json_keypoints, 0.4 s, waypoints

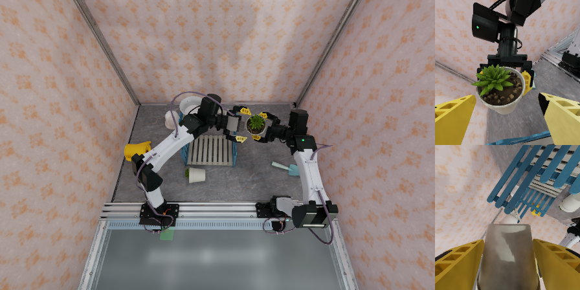R 308 -179 335, 53 77 -36, -77 27 -57, 75. L 278 -123 378, 0 -96 -27, -80 17 -57, 92. Camera -160 -4 985, 50 0 -87, 0 -100 -1
{"right": {"points": [244.1, -270.8, 378.3, 344.7, -191.6, 362.5, 271.1, -165.9, 308.2]}, "left": {"points": [278.7, -7.7, 411.1, 233.1, -113.8, 346.1, 323.5, -132.4, 410.4]}}

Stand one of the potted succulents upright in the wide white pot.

{"right": {"points": [244.1, -271.0, 377.9, 340.9, -190.8, 358.5, 275.7, -167.9, 310.5]}, "left": {"points": [281.9, -31.3, 409.4, 239.4, -139.3, 345.2, 331.6, -154.2, 408.7]}}
